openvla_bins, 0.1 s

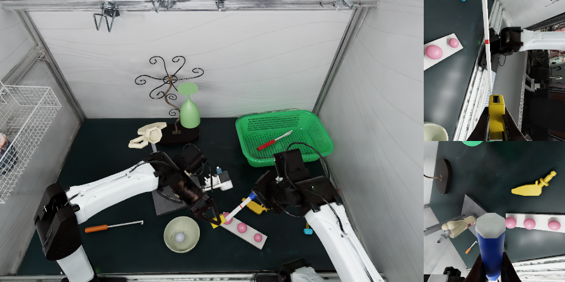R 136 154 730, -36 20 91, 60 80 6, 18. L 12 224 692, 67 73 11, 21 -5 -98, 16. Camera 878, 0 -65 -76

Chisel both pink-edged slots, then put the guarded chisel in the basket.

128 128 128 128 128 127 0 128 128 128 128 128 128 0
